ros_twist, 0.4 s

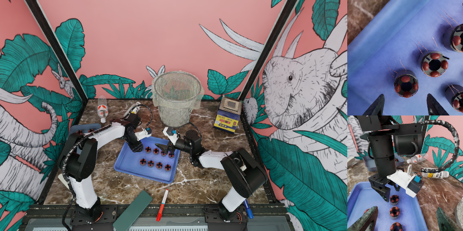R 320 9 168, 42 89 -17, 91 -42 6, 80. L 336 147 45, 9 -18 -98, -82 -57 3, 54. Camera -125 -23 900, 63 -4 -77, -1 -100 4

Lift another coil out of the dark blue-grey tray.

right_twist: {linear: {x: 0.000, y: 0.000, z: 0.000}, angular: {x: 0.00, y: 0.00, z: 0.00}}
right_gripper: {position: 0.080}
left_twist: {linear: {x: 0.019, y: 0.138, z: 0.027}, angular: {x: 0.04, y: 0.04, z: 0.19}}
left_gripper: {position: 0.054}
